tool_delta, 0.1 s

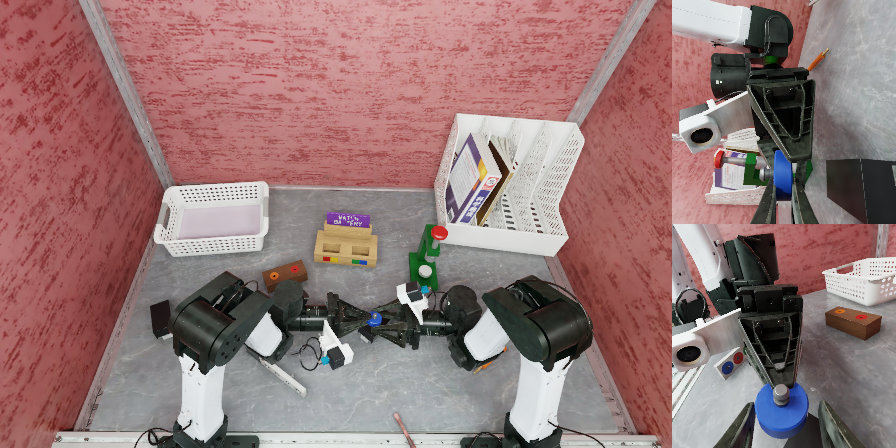R 113 793 380, -99 10 7, 9 23 97, 49. L 83 782 381, 99 9 5, -7 98 -21, 11. Camera 884, 2 77 64, 100 -2 0

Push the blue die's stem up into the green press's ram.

R502499501500501498501 L500500500500500500489
